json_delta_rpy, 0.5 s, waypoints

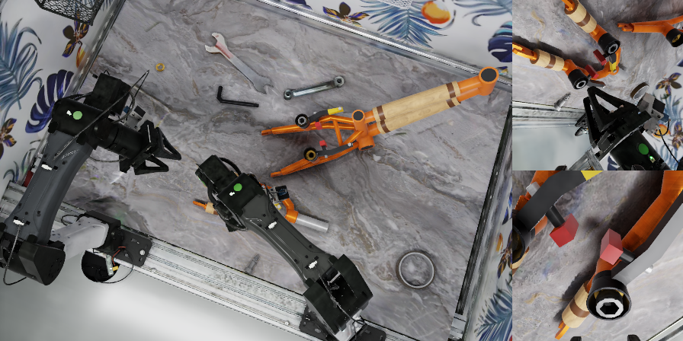R 169 31 106, 2 8 -100, -80 -60 -7, 29. L 198 190 230, 8 -69 -72, 67 -50 55, 39. Camera 15 -73 1181, 23 8 -97, 35 -94 0

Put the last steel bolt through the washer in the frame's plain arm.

{"right": {"position": {"x": -99.0, "y": -70.9, "z": -3.9}, "rotation": {"roll": -9.4, "pitch": -3.2, "yaw": 34.5}, "grip": 0.30}, "left": {"position": {"x": 106.0, "y": -159.0, "z": 79.2}, "rotation": {"roll": -1.1, "pitch": -12.9, "yaw": 19.2}, "grip": 0.42}}
